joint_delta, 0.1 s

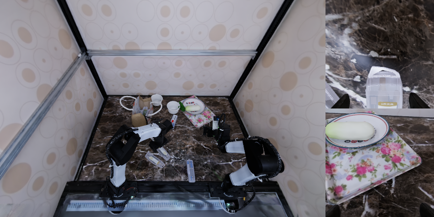R joints 2 91 24 37 0 -1, 386 -283 70, 87 5 -50, 6 -100 1, 95. L joints -43 109 69 -52 0 -82, 245 87 27, -2 1 -100, 65 -76 -2, 68. Camera -132 73 892, 64 -1 -77, -1 -100 1

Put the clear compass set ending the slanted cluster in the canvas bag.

L499511488529499500501
